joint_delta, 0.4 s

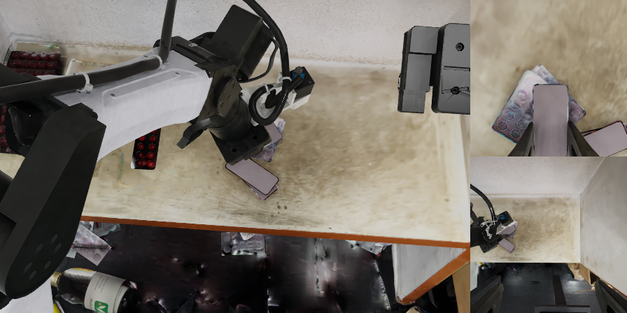R joints 16 77 98 -84 7 14, 273 -170 305, 48 2 -88, 1 -100 -1, 92. L joints -27 111 70 -32 10 30, 351 15 19, 18 -28 -94, -85 -52 -1, 32. Camera 1 3 700, 43 4 -90, 8 -100 -1

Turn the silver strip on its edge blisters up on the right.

R456502453554402504468 L511474534441527484468
